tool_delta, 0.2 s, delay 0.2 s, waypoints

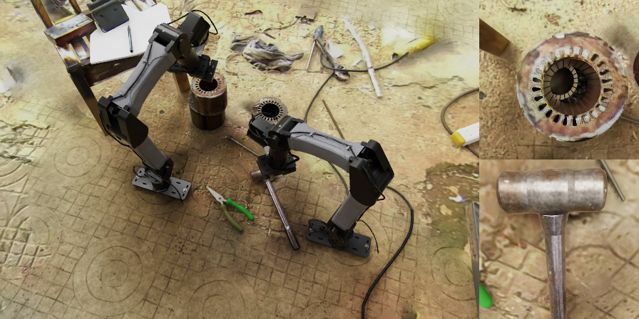R 110 1011 554, -1 100 4, 95 0 31, 59. L -133 833 824, 12 89 43, 95 1 -30, 92. Camera 1135, 0 86 52, 100 0 0

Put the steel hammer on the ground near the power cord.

R494499515500496498499
